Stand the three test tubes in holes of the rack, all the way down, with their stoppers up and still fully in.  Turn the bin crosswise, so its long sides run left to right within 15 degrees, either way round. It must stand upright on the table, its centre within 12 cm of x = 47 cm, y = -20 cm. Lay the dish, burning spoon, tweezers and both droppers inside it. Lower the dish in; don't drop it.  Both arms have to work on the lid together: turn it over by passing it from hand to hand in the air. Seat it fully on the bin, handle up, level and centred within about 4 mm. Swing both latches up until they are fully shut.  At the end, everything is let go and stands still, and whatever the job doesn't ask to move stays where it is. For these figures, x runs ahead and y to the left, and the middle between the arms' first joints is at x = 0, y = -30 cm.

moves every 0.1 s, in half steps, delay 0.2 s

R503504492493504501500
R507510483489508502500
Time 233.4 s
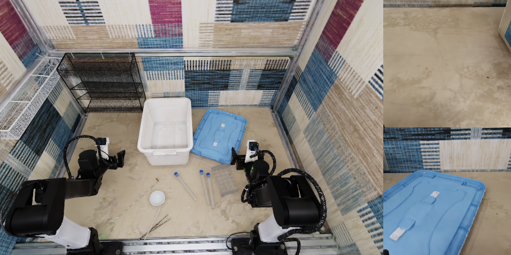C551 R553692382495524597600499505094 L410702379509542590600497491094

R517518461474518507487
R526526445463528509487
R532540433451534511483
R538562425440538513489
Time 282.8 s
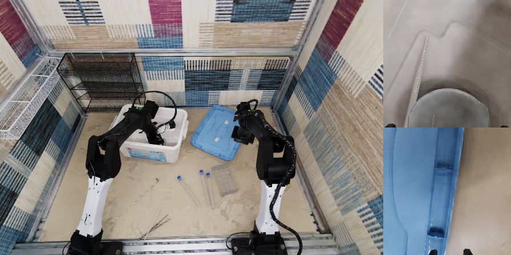C551 R557712399510599514594495467021 L457714399524596516536506407077

L505536490493500504500
L505534490493500504500
L504532489493500504500
L503528492494500502500
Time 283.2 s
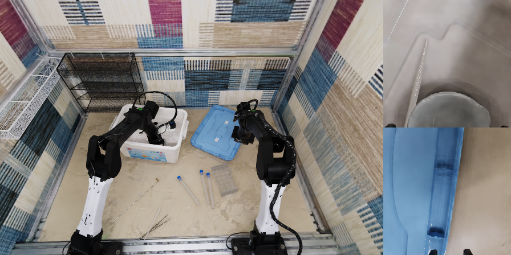C551 R557712399510599514594495467021 L457715399524596516535506407077

L503524492
L502524493
L502524493
L503524492
L503524492
L502524493
L502524493
L503524492
L503524492
L502524493
L502524493
L503524492
L502524493
L502524493
L502524493
L502524493
L503524492
L502522493
L502518493
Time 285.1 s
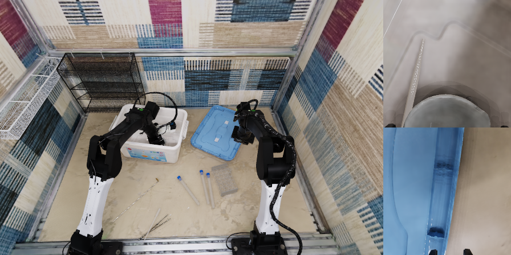C551 R557712399510599514594495467021 L457716399524596515535506407077

L500514494
L500512494
L500512494
L499496493
L498480494
L496442493500498500500
L496406495
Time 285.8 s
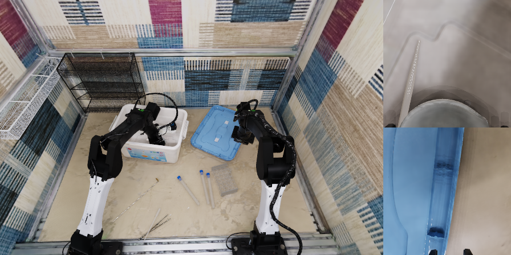C551 R557712399510599514594495467021 L458717398523596514535505406077

L493370498514498495486
L492344497525498492486
L486332491532498488479
L485312495542498484486
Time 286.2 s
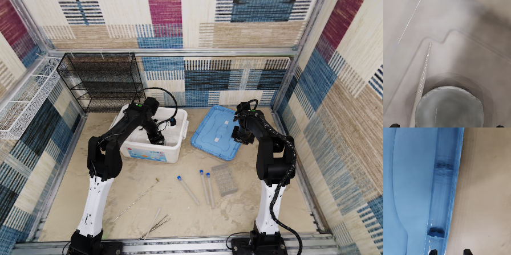C551 R557712399510599514594495467021 L458708399524596516535507407068

L488312495544498483479
L490320498545498482486
L493354477532490485487
L493384453519484489494
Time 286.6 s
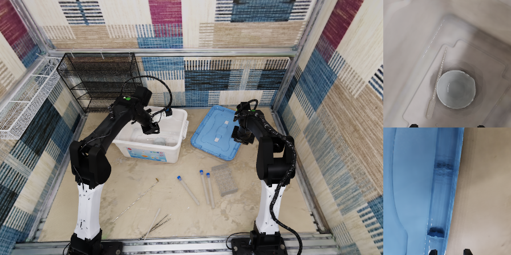C551 R557712399510599514594495467021 L457684397529590532536521409040

L496422413500474494495
L496444386487464498500
L500466360474458501500
L496476349469452504500
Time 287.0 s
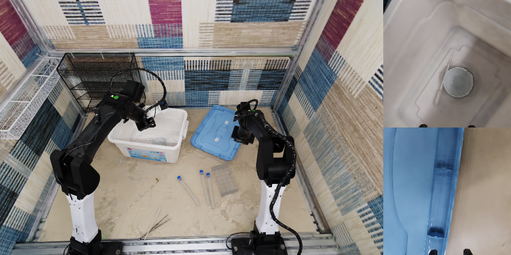C551 R557712399510599514594495467021 L457670389530587540543525413030

L489486348466448506500
L484492344464446507500
L482510351468448506500
L481524357473450505500
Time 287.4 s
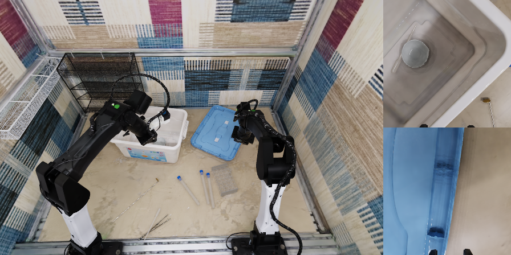C551 R557712399510599514594495467021 L460668367522593530558512419029

L483546371481452503500
L489560387489456502500
L498576403497458500500
L507584420505460496500
